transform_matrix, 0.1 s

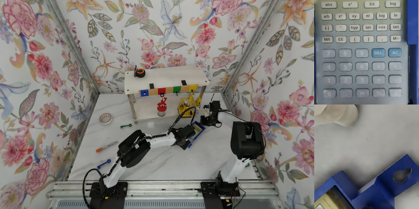R 404 -288 38, 33 18 -92, 0 -98 -19, 0. L 269 -140 21, 29 -35 -89, -74 -68 2, 36. Camera -110 31 878, 64 1 -77, 0 -100 -1
right matrix: 0.942 0.002 0.335 0.404 -0.063 -0.981 0.184 -0.288 0.329 -0.194 -0.924 0.038; gripper: 0.000
left matrix: 0.612 -0.736 0.291 0.269 -0.650 -0.677 -0.346 -0.140 0.451 0.023 -0.892 0.021; gripper: 0.036

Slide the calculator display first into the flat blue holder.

right matrix: 0.971 -0.010 0.240 0.384 -0.061 -0.976 0.209 -0.282 0.232 -0.217 -0.948 0.020
left matrix: 0.599 -0.736 0.315 0.279 -0.653 -0.677 -0.340 -0.144 0.464 -0.001 -0.886 0.022
